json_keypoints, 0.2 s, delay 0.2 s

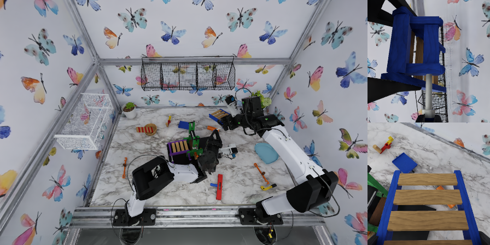R 393 -150 282, 65 39 -66, 51 -86 0, 83. L 329 -94 252, 96 -26 14, 17 7 -98, 10. Camera -117 68 881, 63 0 -78, -1 -100 0
{"right": {"points": [315.3, -195.8, 360.6, 366.9, -105.4, 281.8, 419.2, -193.7, 281.7]}, "left": {"points": [214.0, -63.1, 234.6, 331.1, -93.2, 237.1, 326.1, -95.2, 266.5]}}

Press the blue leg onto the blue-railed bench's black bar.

{"right": {"points": [316.8, -195.1, 355.3, 376.6, -122.8, 274.5, 408.0, -175.9, 273.7]}, "left": {"points": [213.8, -63.0, 233.8, 332.2, -92.6, 229.5, 324.4, -95.6, 274.4]}}
